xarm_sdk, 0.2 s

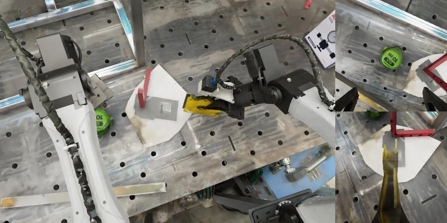R 353 -65 92, 20 59 -78, 91 -40 -7, 14. L 412 258 165, 22 11 -97, 45 -89 0, 93. Camera 197 147 743, 25 -13 -96, -28 -96 6
right.set_servo_cartesian([353.4, -65.4, 91.8, -174.8, -38.1, 62.9])
right.set_gripper_position(129)
left.set_servo_cartesian([411.9, 258.1, 165.3, -179.8, -14.3, 26.9])
left.set_gripper_position(846)

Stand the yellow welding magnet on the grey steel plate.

right.set_servo_cartesian([359.3, -31.4, 89.7, -179.6, -38.8, 64.8])
right.set_gripper_position(0)
left.set_servo_cartesian([411.9, 258.1, 165.0, -179.9, -14.2, 27.0])
left.set_gripper_position(850)
